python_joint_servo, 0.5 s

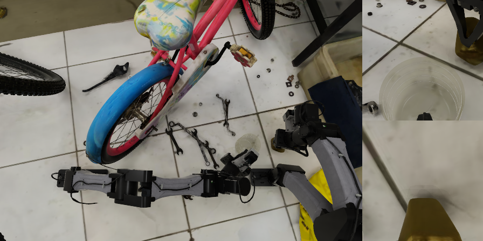R joints -6 61 37 -66 2 4, 137 -405 68, -1 -2 -100, -17 -99 2, 42. L joints -91 146 112 2 -43 -22, 100 -258 74, 66 -64 -39, -70 -71 -3, 0. Camera 51 1 874, 21 -1 -98, 0 -100 1
right.servo_j([-0.108, 1.061, 0.642, -1.151, 0.031, 0.064])
right.gripper.move(0.042)
left.servo_j([-1.592, 2.557, 1.962, 0.036, -0.748, -0.386])
left.gripper.move(0.000)

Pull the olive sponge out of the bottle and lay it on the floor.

right.servo_j([-0.111, 1.080, 0.606, -1.083, 0.016, 0.052])
right.gripper.move(0.037)
left.servo_j([-1.592, 2.528, 2.047, -0.091, -0.746, -0.388])
